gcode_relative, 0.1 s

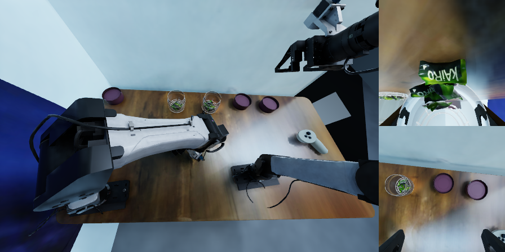R 269 -356 307, 48 -1 -88, -2 -100 1, 95. L 181 14 44, 44 38 -82, -65 76 0, 81. Camera 6 7 520, 42 -11 -90, -12 -99 6

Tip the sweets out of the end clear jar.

T2 G91 G1 X2.8 Y1.4 Z0.9 A-0.1 B-0.1 C-0.5 S59.6
